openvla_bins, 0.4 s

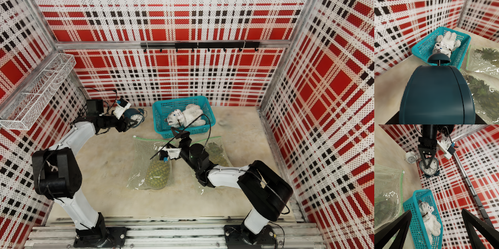R -72 59 794, -65 -58 49, 28 -79 -55, 95. L -277 -24 888, 66 -9 75, 67 53 -52, 55. Camera 869, 0 -64 -77

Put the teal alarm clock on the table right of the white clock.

127 128 129 127 129 128 255 104 126 163 141 110 100 39
